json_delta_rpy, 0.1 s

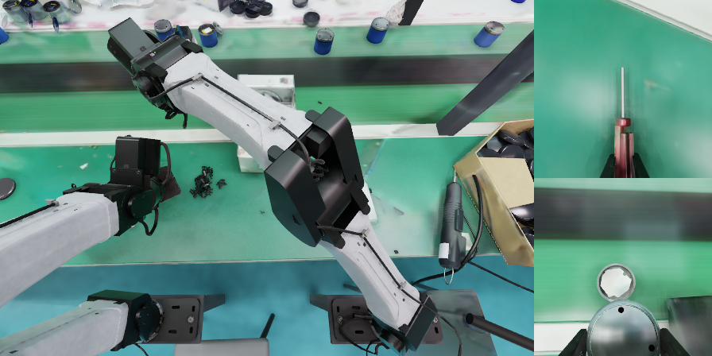R 452 145 125, 64 -3 -77, 1 -100 4, 57. L 280 257 16, 47 26 -84, 46 -89 -1, 13. Camera 59 -4 558, 40 0 -92, 0 -100 0

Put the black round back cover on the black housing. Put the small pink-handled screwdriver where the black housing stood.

{"right": {"position": {"x": 1.1, "y": 1.3, "z": -11.9}, "rotation": {"roll": 0.0, "pitch": 0.0, "yaw": 0.2}, "grip": 0.49}, "left": {"grip": 0.00}}
